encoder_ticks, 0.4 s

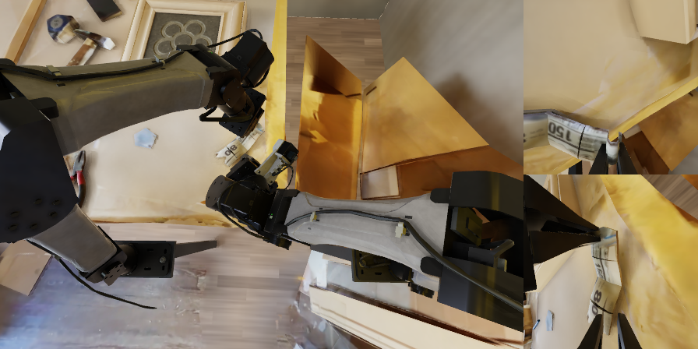R joints 72 108 51 5 44 99, 231 39 50, 79 20 -58, -34 -64 -69, 15. L joints -40 114 81 -39 4 -98, 333 29 50, 19 -22 -96, 82 -50 27, 9. Camera 56 -1 564, 26 1 -97, 2 -100 -1
2866,3272,2630,2104,2546,3178,15,1596,3346,2965,1600,2089,932,9

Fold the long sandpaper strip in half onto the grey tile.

2832,3364,2695,2164,2511,3127,14,1596,3346,2965,1600,2089,932,0
